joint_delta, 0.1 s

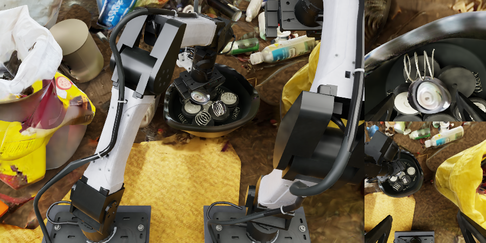R joints -13 77 98 -84 -5 -12, 272 -217 362, 47 -1 -88, 1 -100 1, 92. L joints -31 133 102 -57 -7 -64, 399 -46 56, 12 9 -99, 54 -84 -1, 87. Camera -250 -2 754, 62 0 -79, 0 -100 1

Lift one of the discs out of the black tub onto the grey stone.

L494503498507490493501
